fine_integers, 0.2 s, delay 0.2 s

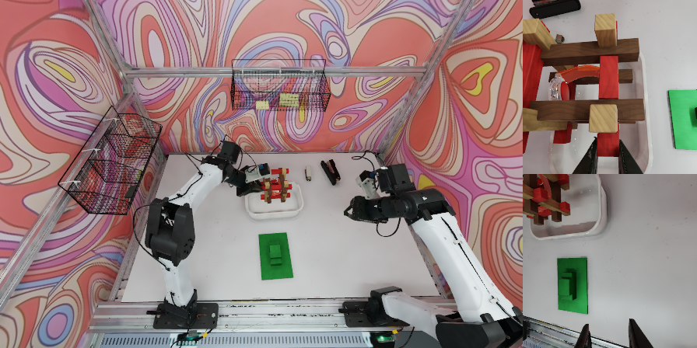R 241 -219 253, 39 34 -86, 3 -93 -36, 28. L 393 68 180, 13 -69 -71, -99 -8 -11, 15. Camera -121 64 885, 64 0 -77, -1 -100 0
24131,-21947,25309,-27165,592,-5576,2788,39323,6795,18029,18382,-17734,8659,1520

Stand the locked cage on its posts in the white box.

24113,-21970,25291,-27182,598,-5567,2778,38761,6908,17406,18443,-17539,8263,0
